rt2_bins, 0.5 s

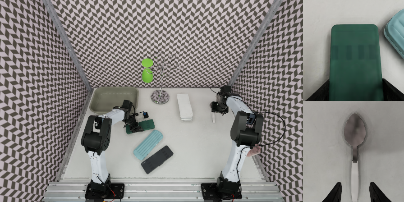R 480 -396 58, 31 -7 -95, -19 -98 1, 43. L 381 133 21, 11 -55 -82, -97 -23 2, 72. Camera -117 57 897, 63 0 -77, 0 -100 0

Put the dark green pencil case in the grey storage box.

0 128 128 128 128 128 128 139 166 145 186 129 129 189 171
